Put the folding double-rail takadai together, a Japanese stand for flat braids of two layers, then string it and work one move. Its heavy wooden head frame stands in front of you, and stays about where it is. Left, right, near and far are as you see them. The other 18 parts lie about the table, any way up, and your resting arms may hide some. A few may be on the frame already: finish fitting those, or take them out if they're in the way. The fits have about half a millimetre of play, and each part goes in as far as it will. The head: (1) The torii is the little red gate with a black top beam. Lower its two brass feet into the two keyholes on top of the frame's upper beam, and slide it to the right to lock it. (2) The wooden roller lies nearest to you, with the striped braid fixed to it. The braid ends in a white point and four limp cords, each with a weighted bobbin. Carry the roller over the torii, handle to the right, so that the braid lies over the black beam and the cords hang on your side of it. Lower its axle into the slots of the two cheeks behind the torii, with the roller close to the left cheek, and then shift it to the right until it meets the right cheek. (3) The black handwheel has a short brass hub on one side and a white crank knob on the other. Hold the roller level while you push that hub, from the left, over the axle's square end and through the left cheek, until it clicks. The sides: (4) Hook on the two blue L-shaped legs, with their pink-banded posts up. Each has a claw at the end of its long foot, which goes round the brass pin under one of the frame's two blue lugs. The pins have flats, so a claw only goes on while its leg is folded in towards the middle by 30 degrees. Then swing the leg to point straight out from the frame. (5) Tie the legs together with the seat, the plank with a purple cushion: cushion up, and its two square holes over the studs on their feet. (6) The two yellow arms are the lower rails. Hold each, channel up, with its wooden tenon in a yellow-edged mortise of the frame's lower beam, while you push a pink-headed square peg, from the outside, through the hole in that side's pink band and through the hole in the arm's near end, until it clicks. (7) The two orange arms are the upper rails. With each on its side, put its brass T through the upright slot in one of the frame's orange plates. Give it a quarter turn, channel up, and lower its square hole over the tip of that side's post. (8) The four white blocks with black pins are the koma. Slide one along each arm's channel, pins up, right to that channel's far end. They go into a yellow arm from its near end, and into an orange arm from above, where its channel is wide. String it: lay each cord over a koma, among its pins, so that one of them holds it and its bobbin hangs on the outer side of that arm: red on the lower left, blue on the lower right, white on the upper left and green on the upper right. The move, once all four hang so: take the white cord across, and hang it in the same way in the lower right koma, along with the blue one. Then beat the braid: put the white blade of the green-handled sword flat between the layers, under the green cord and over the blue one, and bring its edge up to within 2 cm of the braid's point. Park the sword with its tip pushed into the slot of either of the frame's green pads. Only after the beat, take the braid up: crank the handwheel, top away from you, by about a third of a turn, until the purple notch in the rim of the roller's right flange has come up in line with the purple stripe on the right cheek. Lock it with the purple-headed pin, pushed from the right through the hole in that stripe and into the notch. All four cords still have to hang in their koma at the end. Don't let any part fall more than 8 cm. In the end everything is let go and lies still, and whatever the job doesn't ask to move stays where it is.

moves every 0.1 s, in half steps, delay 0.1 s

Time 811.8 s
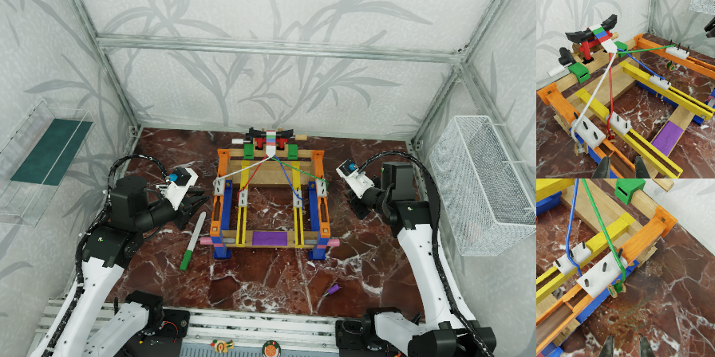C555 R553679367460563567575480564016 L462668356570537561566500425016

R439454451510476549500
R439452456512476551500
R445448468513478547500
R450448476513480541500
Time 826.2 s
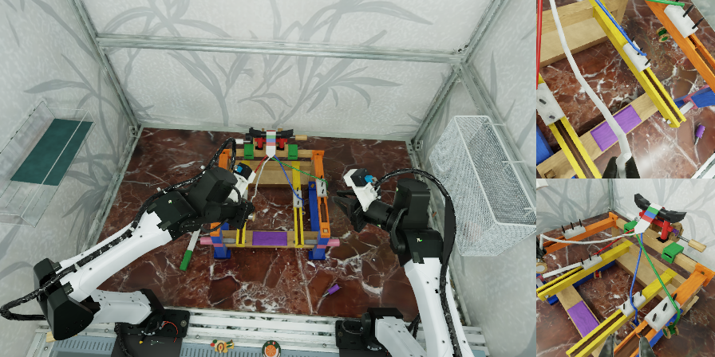C555 R542668356433537564569500573016 L494684353555572543579471446005

L559484511491462486500
L550480515496466487500
L558484518496468484500
L561486527496468482500
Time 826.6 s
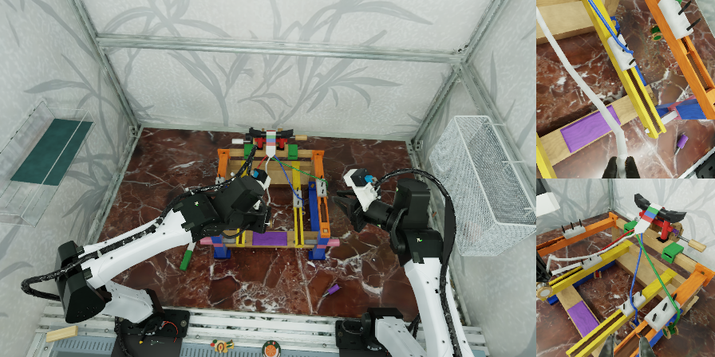C555 R542668356433537564569500573016 L503687352552574543584465459005

L551480528500472483500
L562484528499474482500
L567484529499472482500
L557476528500476483500
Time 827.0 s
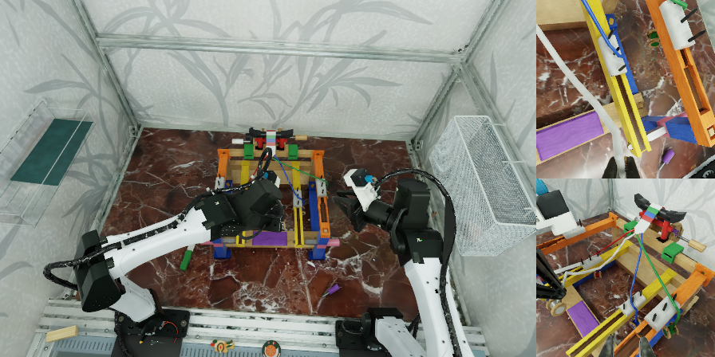C555 R542668356433537564569500573016 L513690354551574544586459470005

L560482531500478483500
L561486535499478484500
L574486545501478484500
L579492548501482487500
